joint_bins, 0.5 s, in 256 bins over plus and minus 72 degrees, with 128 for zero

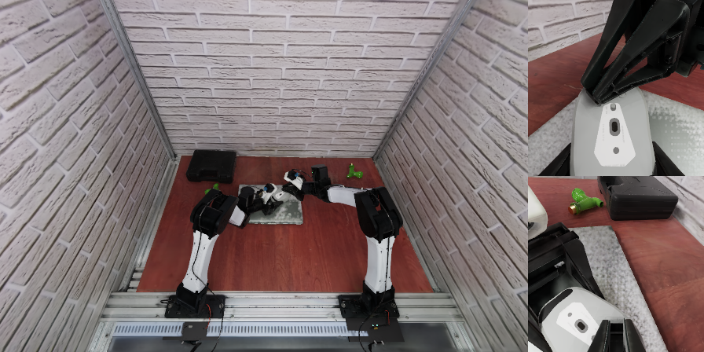R joints 18 122 75 9 -44 -38, 466 -34 77, 33 83 -45, 94 -30 13, 14. L joints -24 130 56 57 33 11, 435 4 39, 50 -83 -24, -86 -51 -1, 59. Camera -130 81 879, 64 -2 -77, 0 -100 2

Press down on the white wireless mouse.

128 128 129 127 126 128 0 128 128 128 127 128 128 51
